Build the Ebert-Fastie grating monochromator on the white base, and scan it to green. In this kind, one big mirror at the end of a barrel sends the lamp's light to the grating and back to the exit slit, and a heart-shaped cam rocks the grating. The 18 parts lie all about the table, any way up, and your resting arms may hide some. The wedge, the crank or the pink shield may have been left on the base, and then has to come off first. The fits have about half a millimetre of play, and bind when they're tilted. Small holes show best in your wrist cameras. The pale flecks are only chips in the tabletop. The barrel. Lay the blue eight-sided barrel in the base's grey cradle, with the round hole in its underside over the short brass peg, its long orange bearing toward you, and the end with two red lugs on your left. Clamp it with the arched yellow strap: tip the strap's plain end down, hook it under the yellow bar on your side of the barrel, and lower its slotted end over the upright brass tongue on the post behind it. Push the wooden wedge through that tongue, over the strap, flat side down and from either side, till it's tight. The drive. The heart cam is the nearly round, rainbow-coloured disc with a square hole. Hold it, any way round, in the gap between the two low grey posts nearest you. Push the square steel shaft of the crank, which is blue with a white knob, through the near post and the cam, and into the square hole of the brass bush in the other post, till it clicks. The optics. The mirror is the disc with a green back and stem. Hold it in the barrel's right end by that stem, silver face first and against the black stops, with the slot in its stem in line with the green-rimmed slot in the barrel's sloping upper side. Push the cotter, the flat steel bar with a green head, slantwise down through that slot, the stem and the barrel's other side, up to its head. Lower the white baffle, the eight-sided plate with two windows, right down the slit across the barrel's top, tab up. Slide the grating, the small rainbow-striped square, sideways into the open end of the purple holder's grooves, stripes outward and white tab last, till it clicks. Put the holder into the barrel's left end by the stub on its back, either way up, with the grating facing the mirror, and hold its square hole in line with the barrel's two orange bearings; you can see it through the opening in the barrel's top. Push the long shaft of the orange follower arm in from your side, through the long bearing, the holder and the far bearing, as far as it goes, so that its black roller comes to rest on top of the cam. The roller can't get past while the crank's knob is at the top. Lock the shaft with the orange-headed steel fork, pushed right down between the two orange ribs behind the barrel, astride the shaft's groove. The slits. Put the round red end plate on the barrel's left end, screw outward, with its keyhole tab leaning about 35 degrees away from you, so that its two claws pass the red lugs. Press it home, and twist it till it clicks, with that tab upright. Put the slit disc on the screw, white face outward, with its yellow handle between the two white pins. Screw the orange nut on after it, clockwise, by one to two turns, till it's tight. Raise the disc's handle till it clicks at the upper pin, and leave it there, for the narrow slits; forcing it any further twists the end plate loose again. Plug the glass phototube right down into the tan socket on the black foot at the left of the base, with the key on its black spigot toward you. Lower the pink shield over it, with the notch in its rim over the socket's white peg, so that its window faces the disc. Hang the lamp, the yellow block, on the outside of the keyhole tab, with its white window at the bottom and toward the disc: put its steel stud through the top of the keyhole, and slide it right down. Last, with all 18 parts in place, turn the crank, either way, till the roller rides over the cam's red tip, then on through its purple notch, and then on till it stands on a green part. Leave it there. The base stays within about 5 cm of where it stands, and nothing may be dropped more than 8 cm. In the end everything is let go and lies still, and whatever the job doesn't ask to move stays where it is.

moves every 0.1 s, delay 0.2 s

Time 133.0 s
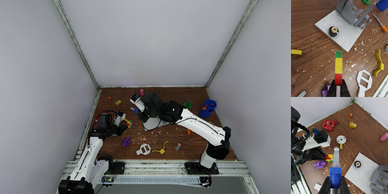C550 R487646340441566547561498579016 L467691340561565545576469443008

R525460487508503512490 L523495514509509495493
R529466487507504511490 L525493515511510495493
R535468485507505511490 L530495516512512494493
R528469488507504511490 L522496513510509495493
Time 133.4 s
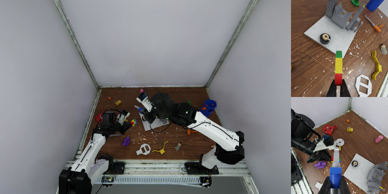C550 R495637336438560551563499578016 L474692343568560541568469433008

R531473489507505512490 L523494515511509495493
R535480490507507512490 L526492516513510495493
R541485489507508512490 L532493517514513495493
R531483492506507511490 L524492514512510496493
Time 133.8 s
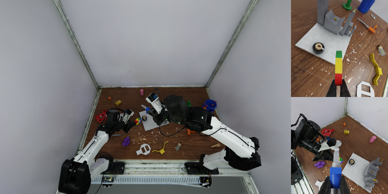C550 R504632333437554556566499575016 L480692346574555539560472425008

R529490496506508512490 L525491515514509496493
R527504500505510511490 L529489516516509495493
R531519501504511510490 L535491518517511495493
R523507502504509509490 L526491515514508496493
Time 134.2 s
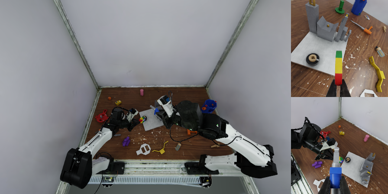C550 R515632330438548562571501571016 L488693350579550535551476417008

R518504506505509510490 L527491516515508496493
R514509510505510510490 L532490517517508495493
R516525511503511508490 L540494518518510494493
R513517509503509508490 L531491517516507495493
